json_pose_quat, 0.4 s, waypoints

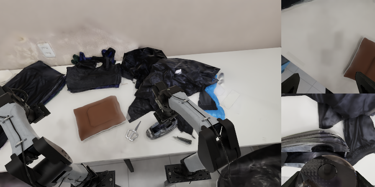R 253 -169 113, 9 -13 -99, 37 -92 16, 81. L 251 452 212, 24 21 -95, 66 -75 0, 89. Camera -82 -14 837, 57 -3 -82, -9 -100 -3
{"right": {"position": [0.253, -0.169, 0.113], "rotation": [0.075, 0.978, 0.192, 0.031], "gripper": 0.081}, "left": {"position": [0.251, 0.452, 0.212], "rotation": [0.056, -0.924, -0.346, -0.153], "gripper": 0.089}}

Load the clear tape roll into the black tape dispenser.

{"right": {"position": [0.251, -0.168, 0.099], "rotation": [0.072, 0.978, 0.192, 0.029], "gripper": 0.040}, "left": {"gripper": 0.090}}
